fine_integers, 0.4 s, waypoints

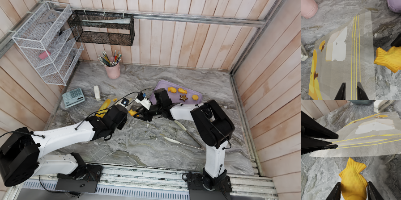R 302 67 78, -1 88 -47, 93 -17 -34, 38. L 280 156 99, 72 -1 -69, -33 -89 -32, 15. Camera -113 -22 842, 56 2 -83, 7 -100 2
30226,6746,7774,-17703,-11958,-7093,3780,28002,15624,9870,-26634,6528,-11416,1540

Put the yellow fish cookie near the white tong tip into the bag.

30506,6615,8037,-17978,-11972,-7114,3566,28032,15879,9923,-26588,6441,-11346,44
